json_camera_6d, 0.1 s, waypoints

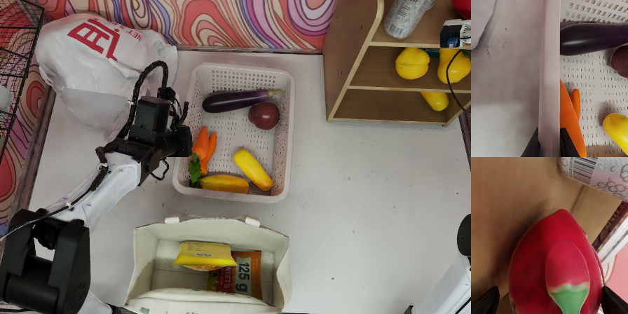R 478 -274 696, 13 -65 75, -31 -74 -59, 88. L -121 -48 903, 28 -19 94, 96 0 -29, 15. Camera 905, 1 -39 -92
{"right": {"position": [0.478, -0.274, 0.696], "rotation": [-0.943, 0.157, 0.294, -0.308, -0.744, -0.592], "gripper": 0.088}, "left": {"position": [-0.121, -0.048, 0.903], "rotation": [-0.053, -0.981, -0.184, 0.957, 0.003, -0.290], "gripper": 0.015}}

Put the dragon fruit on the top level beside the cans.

{"right": {"position": [0.478, -0.268, 0.694], "rotation": [-0.945, 0.152, 0.289, -0.299, -0.758, -0.579], "gripper": 0.090}, "left": {"position": [-0.122, -0.048, 0.903], "rotation": [-0.058, -0.982, -0.180, 0.956, -0.003, -0.292], "gripper": 0.009}}
